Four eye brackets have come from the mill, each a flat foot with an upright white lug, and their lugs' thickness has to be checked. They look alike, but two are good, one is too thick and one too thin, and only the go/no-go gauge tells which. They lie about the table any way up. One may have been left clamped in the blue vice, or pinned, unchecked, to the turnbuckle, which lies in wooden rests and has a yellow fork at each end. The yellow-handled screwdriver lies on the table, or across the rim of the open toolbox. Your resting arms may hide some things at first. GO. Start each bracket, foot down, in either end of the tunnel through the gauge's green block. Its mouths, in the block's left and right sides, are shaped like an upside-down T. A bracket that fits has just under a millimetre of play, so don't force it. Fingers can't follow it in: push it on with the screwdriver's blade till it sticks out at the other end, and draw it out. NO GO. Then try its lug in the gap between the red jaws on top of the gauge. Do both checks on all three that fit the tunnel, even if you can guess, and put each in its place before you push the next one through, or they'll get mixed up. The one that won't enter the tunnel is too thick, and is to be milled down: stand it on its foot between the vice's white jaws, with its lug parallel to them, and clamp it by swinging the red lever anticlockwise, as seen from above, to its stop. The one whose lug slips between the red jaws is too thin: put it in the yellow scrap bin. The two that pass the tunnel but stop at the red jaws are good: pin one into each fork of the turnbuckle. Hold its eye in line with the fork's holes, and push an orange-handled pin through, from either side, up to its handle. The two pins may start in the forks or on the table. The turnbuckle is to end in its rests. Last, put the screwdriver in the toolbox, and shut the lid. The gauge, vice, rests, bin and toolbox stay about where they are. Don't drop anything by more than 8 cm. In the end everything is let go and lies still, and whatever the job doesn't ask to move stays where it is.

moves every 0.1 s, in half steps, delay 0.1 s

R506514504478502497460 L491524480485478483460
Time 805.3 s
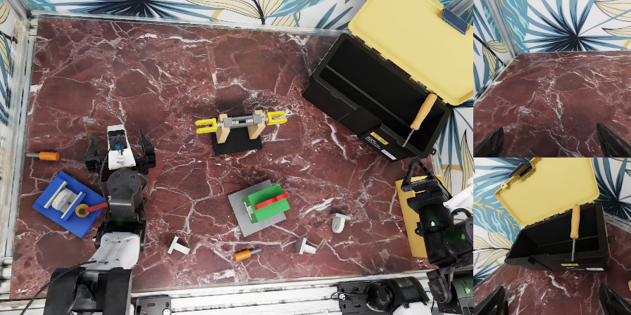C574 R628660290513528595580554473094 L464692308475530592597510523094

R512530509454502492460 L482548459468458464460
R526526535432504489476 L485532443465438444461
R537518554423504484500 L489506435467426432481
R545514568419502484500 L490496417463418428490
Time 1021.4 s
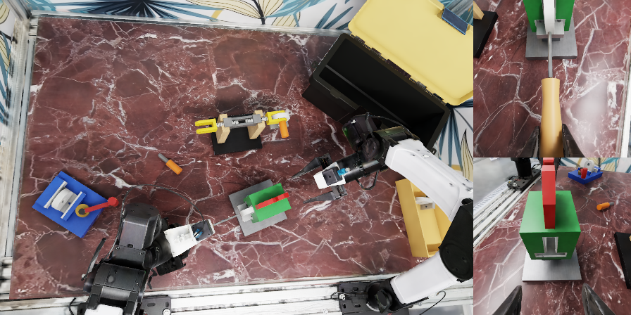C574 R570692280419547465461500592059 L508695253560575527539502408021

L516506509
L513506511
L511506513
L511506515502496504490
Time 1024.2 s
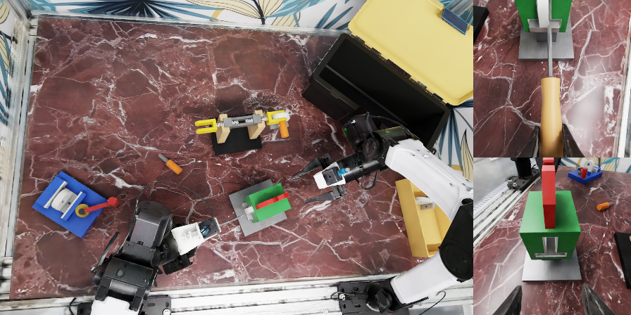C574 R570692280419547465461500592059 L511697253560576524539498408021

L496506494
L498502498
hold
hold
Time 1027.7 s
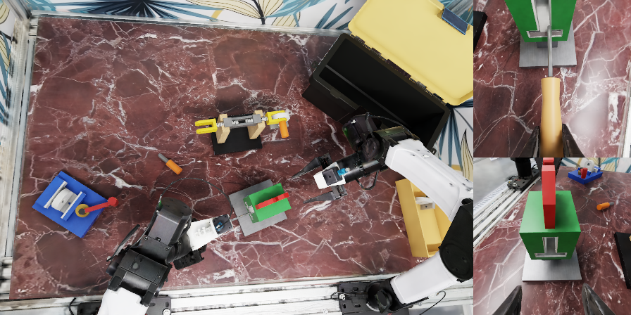C574 R570692280419547465461500592059 L515696255555580524538501408021

L523488521506498496490
L523488519506498494490
L521492517506498496490
L521494517504498496490
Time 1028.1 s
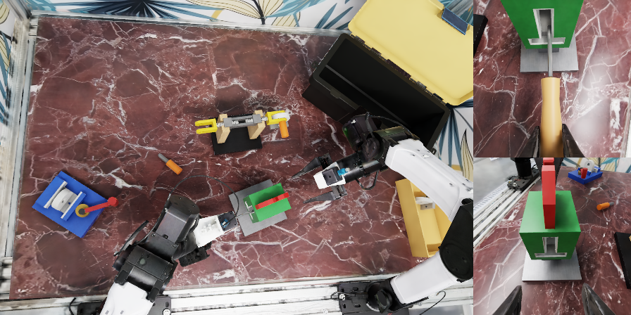C574 R570692280419547465461500592059 L518696257555580524538502408021

L521494517504498496490
L521492517504498496490
L521492517504498496490
L521492517504498496490
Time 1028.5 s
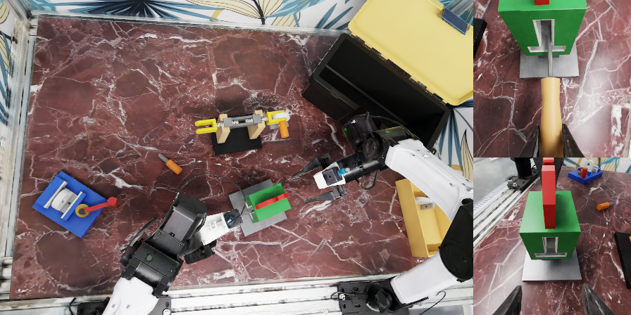C574 R570692280419547465461500592059 L520696258555580524538501408021

L521494517504498496490
L521494517506498498490
L521494517506498498490
L521492517504498496490
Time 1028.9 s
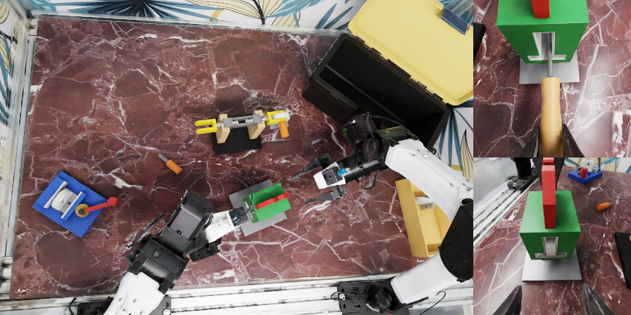C574 R570692280419547465461500592059 L523696259555580524538502408021

L521492517504498496490
L521492517504496496490
L521492517504496496490
L519492517504498496490
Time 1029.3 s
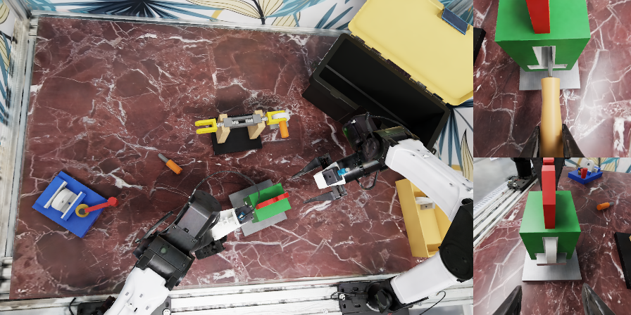C574 R570692280419547465461500592059 L526696260555580524538502408021

L513494515504498496490
L507494512504498496490
L506494510504498498490
L506494508
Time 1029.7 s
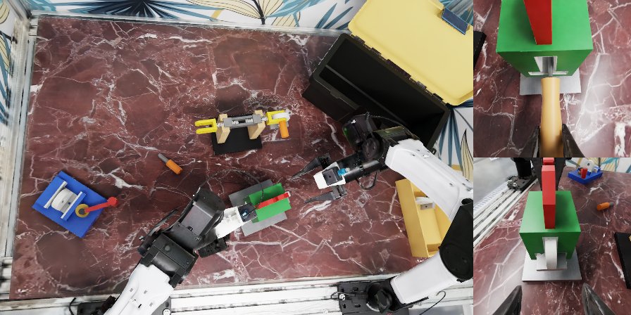C574 R570692280419547465461500592059 L527696261555580524538502408021

L506494508
L504496508
L502496506
L502498504
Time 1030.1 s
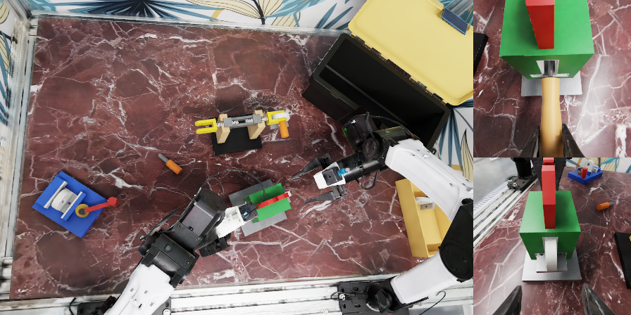C574 R570692280419547465461500592059 L528696262555579525539502408021

hold
hold
hold
hold
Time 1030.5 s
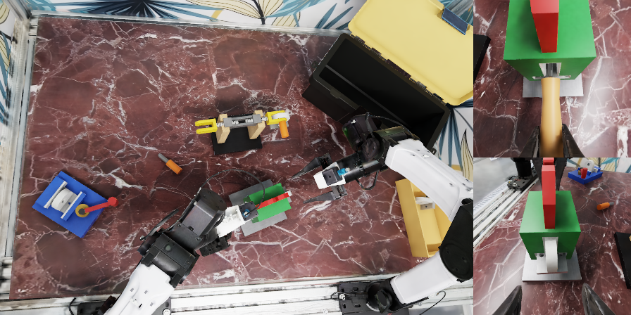C574 R570692280419547465461500592059 L528695262556579526539503408021

R494506496498500500500 L479502489
R486514493 L459504478498502502490
R480518491496500500500 L442506465
R477522489 L430516451492506504490
R476520493 L429522442492512506490
R476518493 L431524437492520506490
